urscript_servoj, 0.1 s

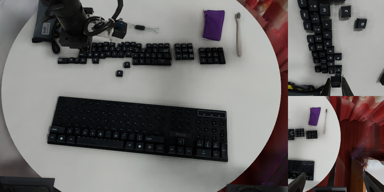R joints -13 79 98 -84 -7 -10, 280 -354 295, 45 2 -89, -1 -100 -3, 92. L joints -22 117 95 -64 0 69, 378 158 72, 7 -2 -100, -100 1 -7, 16. Camera 26 -13 535, 42 3 -91, 3 -100 -2
servoj([-0.2294, 1.3701, 1.7131, -1.4645, -0.1141, -0.1829]) # right
rq_move(0) # right
servoj([-0.3888, 2.0458, 1.6597, -1.1234, -0.0001, 1.2019]) # left
rq_move(209) # left

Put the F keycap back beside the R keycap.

servoj([-0.4583, 2.0997, 1.7776, -1.1801, 0.0028, 1.1258]) # left
rq_move(218) # left
